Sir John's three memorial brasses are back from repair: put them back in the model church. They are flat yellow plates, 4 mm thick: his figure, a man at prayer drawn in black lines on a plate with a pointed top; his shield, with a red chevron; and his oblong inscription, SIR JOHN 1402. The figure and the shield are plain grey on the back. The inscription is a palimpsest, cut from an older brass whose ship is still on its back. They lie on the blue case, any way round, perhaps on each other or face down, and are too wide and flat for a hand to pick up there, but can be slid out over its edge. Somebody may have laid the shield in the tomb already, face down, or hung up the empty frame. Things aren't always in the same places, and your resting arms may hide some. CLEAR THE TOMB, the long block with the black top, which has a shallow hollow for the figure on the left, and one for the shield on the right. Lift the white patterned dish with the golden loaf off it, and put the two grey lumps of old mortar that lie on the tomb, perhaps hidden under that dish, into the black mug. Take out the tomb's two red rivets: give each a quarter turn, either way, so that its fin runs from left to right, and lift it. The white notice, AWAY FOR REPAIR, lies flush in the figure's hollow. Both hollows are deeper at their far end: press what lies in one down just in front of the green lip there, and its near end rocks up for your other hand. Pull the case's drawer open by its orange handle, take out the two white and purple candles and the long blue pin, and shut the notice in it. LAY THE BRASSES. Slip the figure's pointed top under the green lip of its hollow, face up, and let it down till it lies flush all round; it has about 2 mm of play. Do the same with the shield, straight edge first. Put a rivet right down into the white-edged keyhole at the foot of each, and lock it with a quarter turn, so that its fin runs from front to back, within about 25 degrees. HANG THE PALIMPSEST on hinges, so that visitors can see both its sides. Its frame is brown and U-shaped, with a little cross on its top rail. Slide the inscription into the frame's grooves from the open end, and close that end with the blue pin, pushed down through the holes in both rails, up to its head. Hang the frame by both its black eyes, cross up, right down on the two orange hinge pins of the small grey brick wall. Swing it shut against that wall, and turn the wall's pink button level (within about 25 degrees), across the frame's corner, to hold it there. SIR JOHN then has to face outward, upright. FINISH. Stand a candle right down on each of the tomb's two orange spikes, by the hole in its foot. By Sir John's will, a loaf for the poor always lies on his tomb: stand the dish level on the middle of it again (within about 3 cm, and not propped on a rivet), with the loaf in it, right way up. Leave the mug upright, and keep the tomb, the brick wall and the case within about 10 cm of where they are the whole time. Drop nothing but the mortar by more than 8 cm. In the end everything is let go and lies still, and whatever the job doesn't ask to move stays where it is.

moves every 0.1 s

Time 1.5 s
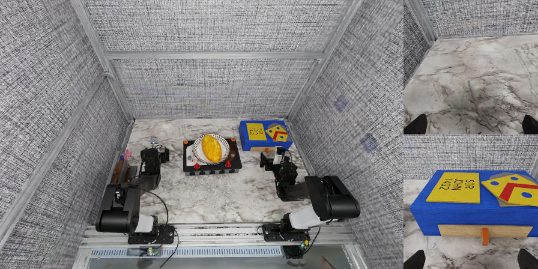C551 R595694376495522597600504504094 L437689380480538591598514515094

L515499496493503489460
L529498492485506478460
L541494489479507468460
L549490488476507464475
L552499481470505462484
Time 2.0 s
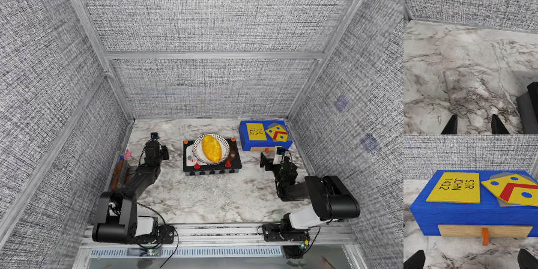C551 R595694376495522597600504504094 L446685381499554584599488509033

L554508475465504462500
L555509471462501463500
L557509471460499465500
L560508470458497467500
L562505468458496468500
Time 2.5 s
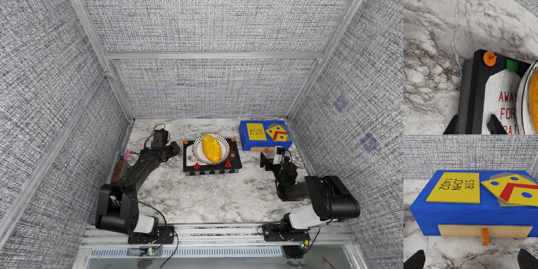C551 R595694376495522597600504504094 L468686376530576558586452519031

L564501467461495472500
L565498467464495474500
L545497474474496483500
L523498483483496489500
L507498490490496495500
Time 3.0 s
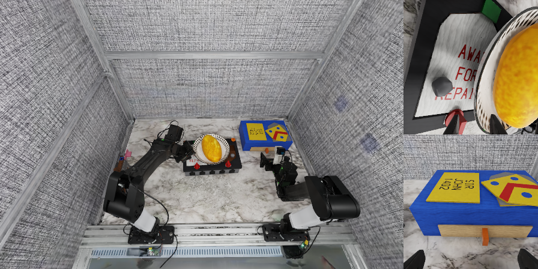C551 R595694376495522597600504504094 L487687369549581533572441538031

L501498495494497497500
L501497497497498498500
L501496498
L500497499
L500497500
